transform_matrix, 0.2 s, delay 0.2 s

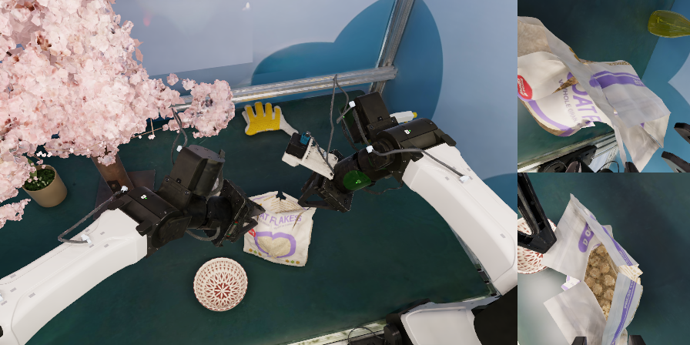R 259 -165 223, 24 57 -79, 85 -52 -12, 28. L 249 -63 204, 19 -72 -67, 37 -58 73, 28. Camera -98 11 807, 59 -14 -80, -22 -98 1
right matrix: 0.475 0.846 0.242 0.259 0.638 -0.521 0.567 -0.165 0.606 -0.115 -0.787 0.223; gripper: 0.028
left matrix: 0.910 0.368 0.193 0.249 0.387 -0.580 -0.717 -0.063 -0.152 0.727 -0.669 0.204; gripper: 0.028

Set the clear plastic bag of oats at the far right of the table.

right matrix: 0.419 0.848 0.325 0.280 0.626 -0.529 0.572 -0.165 0.657 -0.036 -0.753 0.241
left matrix: 0.921 0.317 0.226 0.249 0.371 -0.541 -0.754 -0.062 -0.117 0.779 -0.616 0.233
